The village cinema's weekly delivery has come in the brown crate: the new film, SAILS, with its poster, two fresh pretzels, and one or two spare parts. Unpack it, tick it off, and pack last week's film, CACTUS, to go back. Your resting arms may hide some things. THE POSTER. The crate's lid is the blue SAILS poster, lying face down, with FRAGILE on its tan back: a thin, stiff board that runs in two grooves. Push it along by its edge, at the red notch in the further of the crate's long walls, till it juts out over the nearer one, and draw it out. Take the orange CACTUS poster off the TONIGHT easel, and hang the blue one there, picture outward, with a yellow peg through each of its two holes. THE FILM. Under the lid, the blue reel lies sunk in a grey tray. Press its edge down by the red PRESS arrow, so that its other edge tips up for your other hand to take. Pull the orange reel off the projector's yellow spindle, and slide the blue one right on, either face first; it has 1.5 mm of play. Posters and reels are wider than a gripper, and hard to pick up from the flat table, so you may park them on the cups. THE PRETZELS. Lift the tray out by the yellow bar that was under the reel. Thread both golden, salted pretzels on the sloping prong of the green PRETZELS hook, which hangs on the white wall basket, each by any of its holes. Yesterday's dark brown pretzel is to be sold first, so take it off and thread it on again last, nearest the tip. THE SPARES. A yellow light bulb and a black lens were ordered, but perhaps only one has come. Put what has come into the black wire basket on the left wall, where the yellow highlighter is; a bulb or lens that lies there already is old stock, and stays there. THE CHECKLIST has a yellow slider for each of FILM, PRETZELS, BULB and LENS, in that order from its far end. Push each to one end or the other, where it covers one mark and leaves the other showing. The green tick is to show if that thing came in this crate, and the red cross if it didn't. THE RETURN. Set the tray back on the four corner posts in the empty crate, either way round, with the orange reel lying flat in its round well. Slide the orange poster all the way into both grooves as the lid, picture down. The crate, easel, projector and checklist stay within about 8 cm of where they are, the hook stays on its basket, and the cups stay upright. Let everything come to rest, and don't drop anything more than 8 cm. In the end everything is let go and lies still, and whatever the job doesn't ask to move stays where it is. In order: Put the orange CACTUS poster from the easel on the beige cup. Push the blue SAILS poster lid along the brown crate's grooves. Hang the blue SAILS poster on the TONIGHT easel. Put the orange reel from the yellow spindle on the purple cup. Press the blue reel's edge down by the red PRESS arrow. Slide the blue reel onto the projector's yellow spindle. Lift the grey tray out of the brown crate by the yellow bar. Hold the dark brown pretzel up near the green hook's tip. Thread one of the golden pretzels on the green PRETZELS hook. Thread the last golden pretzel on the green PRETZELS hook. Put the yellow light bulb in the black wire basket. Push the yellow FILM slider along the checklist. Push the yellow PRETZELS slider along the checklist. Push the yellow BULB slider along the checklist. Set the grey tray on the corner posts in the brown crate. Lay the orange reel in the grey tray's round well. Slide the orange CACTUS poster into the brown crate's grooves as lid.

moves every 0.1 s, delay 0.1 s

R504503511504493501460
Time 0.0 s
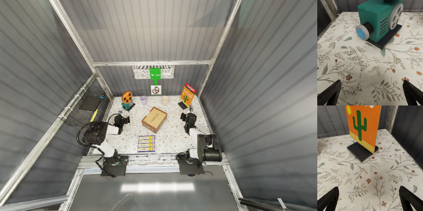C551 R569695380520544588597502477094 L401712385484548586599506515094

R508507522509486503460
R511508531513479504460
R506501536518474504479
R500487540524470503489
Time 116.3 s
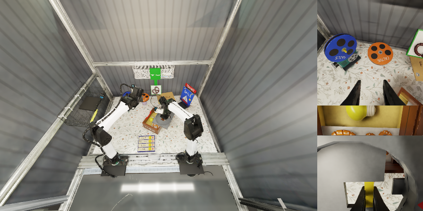C551 R511691367488599508545499589012 L447649399481556581597499523033

R537491482502498503490
R530489486503499503490
R526495484503499503490
R526504479502499503490
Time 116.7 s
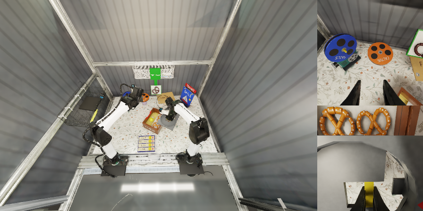C551 R523691363488599509547498588012 L447649399481556581597499523033

R531511474501499502490
R525506481501500503490
R516511483503499503490
R508520482503498503490
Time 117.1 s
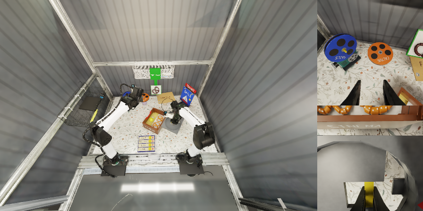C551 R532696356489599507549499587012 L447649399481556581597499523033

R508530476502498503490
R505522482502498503490
R501515496505498504490
R496511506509498505490
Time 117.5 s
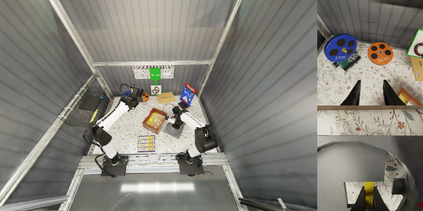C551 R535705349490599505549501587012 L447649399481556581597499523033

R497515502507498505490
R500518495503499504490
R500516495502499503490
R498515497502499503490
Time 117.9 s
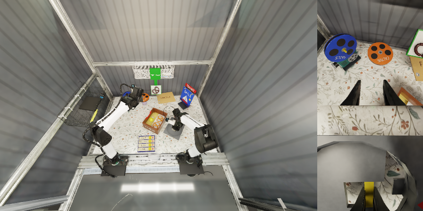C551 R535712349489599507549499587012 L447649399481556581597499523033

R498516497502498503490
R498517496500498503490
R498514495
R498511496
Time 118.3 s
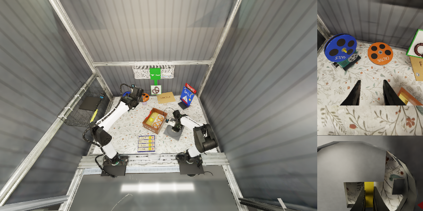C551 R535716349488599508548498588012 L447649399481556581597498523033

R498509497
R498510495
R499512494
R499512493
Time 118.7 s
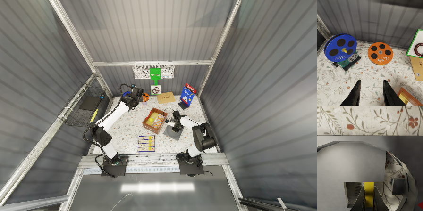C551 R535718349488599509548498588012 L447649399481556581597498523033

R499512494
R498511495
R499508495
R498505494
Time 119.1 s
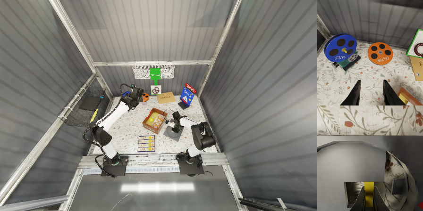C551 R535721349488599509548498588012 L447649399481556581597498523033

R499503494
R499503493
R500503493
R500503493
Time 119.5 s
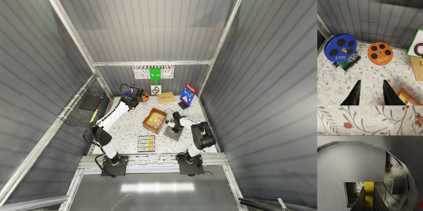C551 R535721350487599509548498588012 L447649399481556581597498523033

R500503493
R501502494
R501502494
R501501495
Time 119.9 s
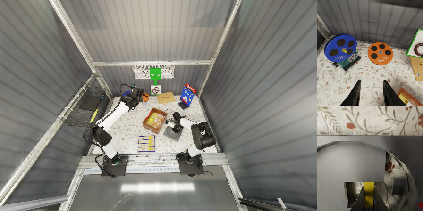C551 R535722349485599509547499588012 L447649399481556581597498523033

R501501497
R501501498
R501501498
R501501498
R501501499
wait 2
R501501499500500499518
R501501499500500499518
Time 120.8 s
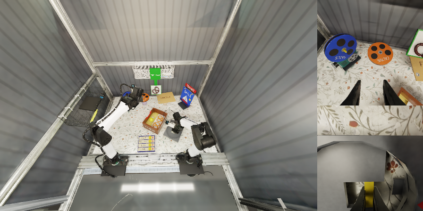C551 R535722348485599508547500588014 L447649399481556581597498523033

R501500500500501499514
R499496506
R499496507
R498496507
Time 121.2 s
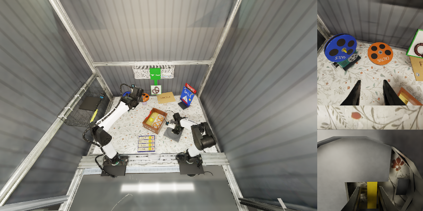C551 R536723346487599507547500588028 L447649399481556581597498523033

R498488506505501502500 L510500506502507505489
R498480506509501503500 L520500513503513510489
R498471505513501504500 L528502518504519515494
R499466502515501505500 L534505520503523518500
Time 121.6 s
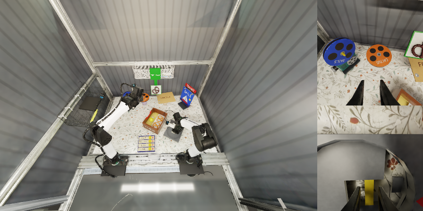C551 R535718349485598514547494588028 L449648402484552584599504516023

R500464498517501506500 L536506520503524518500
R501462495518501506500 L535504519504523518500
R500470496515500505500 L528502514503518514500
R500484498508501503500 L529499513504519514500
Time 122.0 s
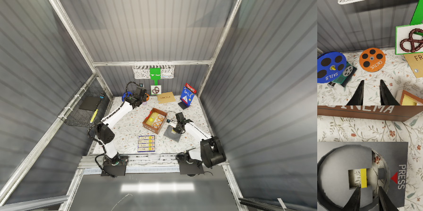C551 R535705349479592534548479585028 L458651408493549587598520496023

R500498498 L531497515505521514500
R501505497 L535496517506523516500
R500505497 L537497518506524517500
R500505498 L538499518505524517500
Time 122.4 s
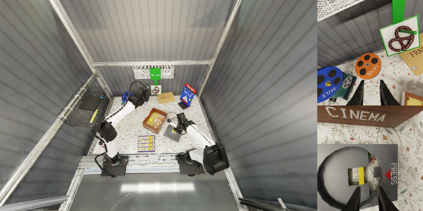C551 R535703349479591536548478585028 L466652413502547588591535479023

R500505498 L537499517505524516500
R499503500 L535500520505522515500
L533503523505520514500
R499500502 L524502517504514509500
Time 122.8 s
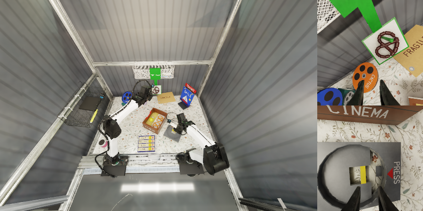C551 R536705348479591535549479585028 L475653419513545588579549463023

R499499502 L516505517503509506500
R499499502 L510506516502506504500
R499499502 L508504519502504502500
L505504513501503501500
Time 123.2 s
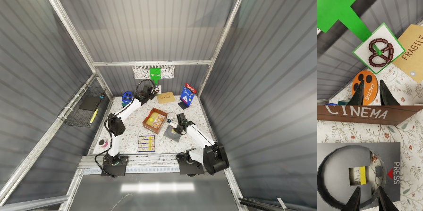C551 R535705348479591535549479584028 L480656424517545588574554459023

L501506512
L500505510
L501504511
L500505510501500500500
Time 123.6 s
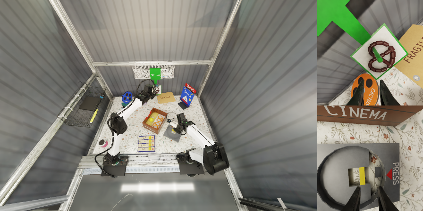C551 R535704348479591536549478584028 L480657428517544588573554459023

L500506510
L500506510
L501504511
L500502508
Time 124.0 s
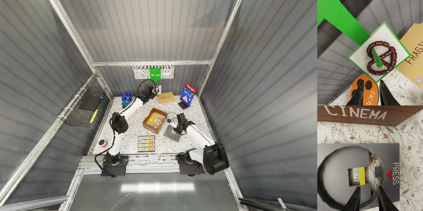C551 R535704348479591536549478584028 L480660430516545588573555459023

L500500505
L500498503
L500498503
L500498503
L500498503
L500498503
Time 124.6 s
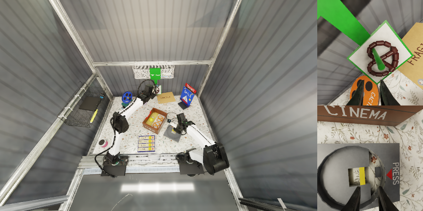C551 R535705348479591536549478584028 L480660431516545588573555459023

L501498502
L501498502
L501499501
hold
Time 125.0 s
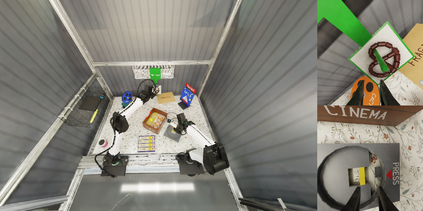C551 R535705348479591536549478584028 L480660431517544588573555459023

hold
hold
hold
L500505505499499500500
L500508510
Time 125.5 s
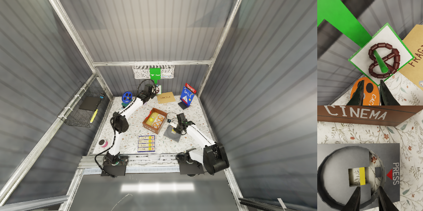C551 R535705348479591536549478584028 L480660432517543588573555459023

L500512514
L498516513498498501500
L498513508497498501500
L498511505497499501500
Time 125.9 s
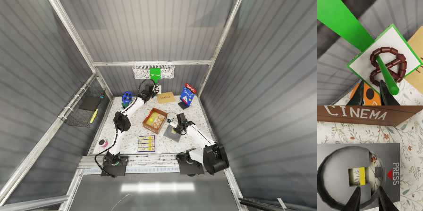C551 R535705348479591536549478584028 L481663437516542589574555461023

L498509504497499501500
L498508503497499501500
L498511503497499501500
L498514503497499501500
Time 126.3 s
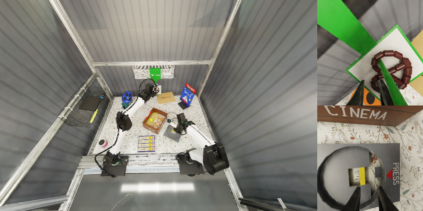C551 R535705348479591536549478584028 L481663439516541590575554462023

L498513501497499501500
L498511502497499501500
L498508504
L498505503
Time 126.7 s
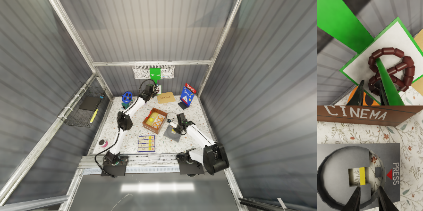C551 R535705348479591536549479584028 L481665441515542590575554462023

L498507500
L497508498497499501500
L498507497497499501500
L498507497497499501500
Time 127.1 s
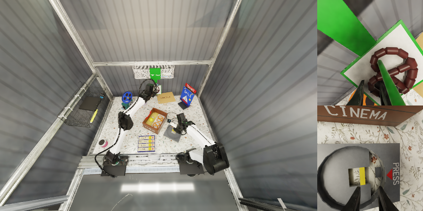C551 R535705348479591536549479584028 L481665442515542590575554462023

L498507497497499501500
L498507497
L499506498
L499505498
L500503499
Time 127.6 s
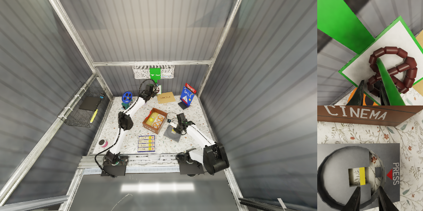C551 R535705348479591536549479584028 L481666441515543589575554461023

L500502499
hold
hold
hold
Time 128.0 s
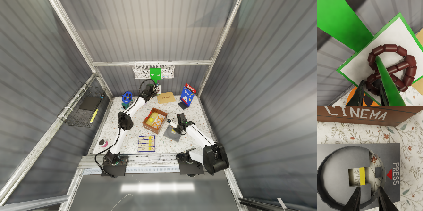C551 R535705348479591536549479584028 L480667441514544589575554461023

L500500500500500500483
L500500500500500500483
L500501500500500501492
L501503499499501501493
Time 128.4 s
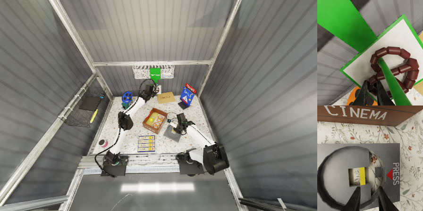C551 R535705348479591536549479584028 L480666441514543589576554462014

L501502499499501501493
L501502499499501501493
L501498497500501501490
L501493495
L501489490501502500490
L500484485
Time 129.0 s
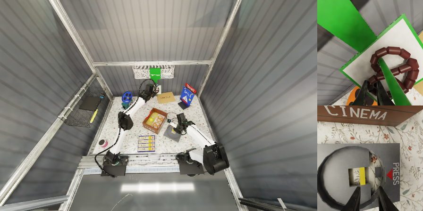C551 R535705348479591536549479584028 L480666441514543589576554463014

L499480478500502501490
L500476473499503501490
L500473470499503501490
L500472468499503501490
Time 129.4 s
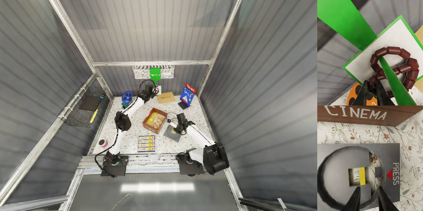C551 R535705348479591536549479584028 L479664436515544588575553461014

R494497501500508503494 L500471467499503501490
R488493503500516506494 L500471467499503501490
R483490505500523508500 L498466467501501500490
R484487509501528508500 L495461466503499499490
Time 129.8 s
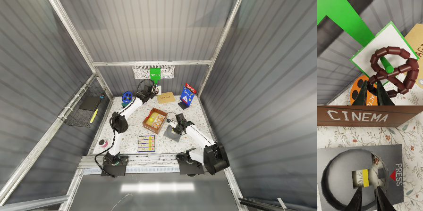C551 R532705347478591535556483581023 L479658429517545588574553458014

R486485514502529508500 L482464467504496498490
R489485516503529508500 L468468469504493498490
R492487515503527507500 L461472475505490497490
R491487514504526507500 L459469479506492496490
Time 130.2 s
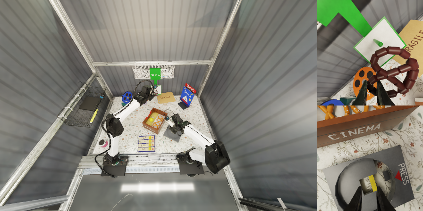C551 R527702348481590538574488566023 L474657418514548586573554458014

R489486515504525507500 L455467481508493495490
R489486516504523507500 L457465484508495495490
R488485517504523507500 L457464485509495495490
R488486518504523507500 L461465485509496495490
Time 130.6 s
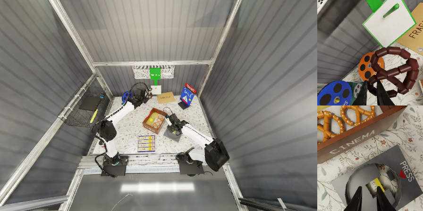C551 R523701349483590541586493551023 L460656412508550586575554462014

R486486518504523507500 L460470482508496496490
R491488515504518505500 L472471488508498496490
R491488516504518505500 L471471489508497496490
R490487518504519505500 L469472488508496497490
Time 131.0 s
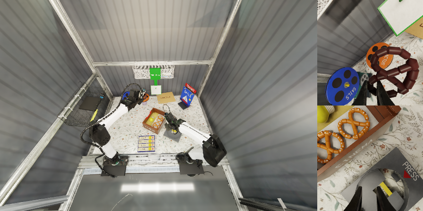C551 R519699352485589543593497537023 L449655408504550586576554465014

R486487520504520506500 L461476484507494497490
R490489516504517504500 L468474488508495497490
R490489517503518504500 L468472487508494497490
R487489520503520505500 L466474486508493497490
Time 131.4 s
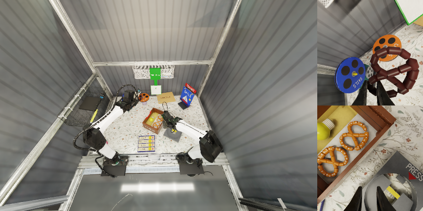C551 R514697355488588546597502523023 L439654403500550586578554469014

R484488522503521505500 L462476484507491498490
R480488525503524506500 L472477488507493498490
R478487528502527506500 L484477494507495498490
R474486531503527507500 L493483496506497498490
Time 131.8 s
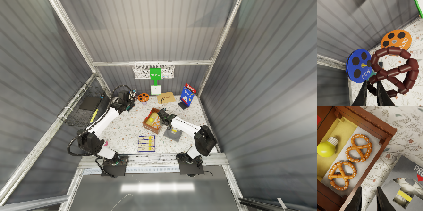C551 R505695362491588547600508505023 L431652400495549587580554474014

R473486531503526507500 L494486497505497498490
R483489522503520504500 L494486497505497498490
R483491522502520503500 L494484498506497498490
R483494523501521503500 L495484498506498498490
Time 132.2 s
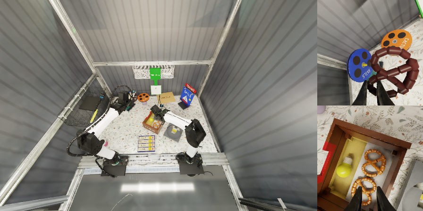C551 R496692370494587548598515486023 L430652400495549587580554475014

R484495522502518502500 L496486499505498498490
R492507514500515499500 L498490501504499499490
R501515507499511496500 L499495502
R502517506498509495500 L500499502
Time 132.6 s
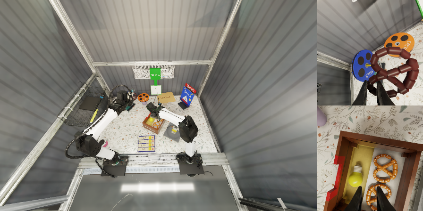C551 R490694376497588547594518472023 L429648399494545589581554478014

R503511505500507495500
R503507505501505495500
R504505504502504495500 L501502501
R503506504502503495500 L501502500
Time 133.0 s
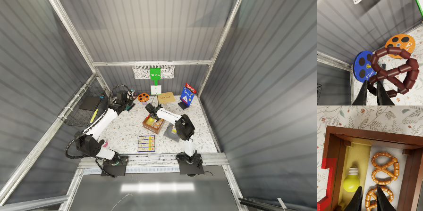C551 R489699376501590544594514468023 L429648399494544590581554479014

R503507504501502495500
R503507504501502495500
R503506504502502495500
R504506504502502495500
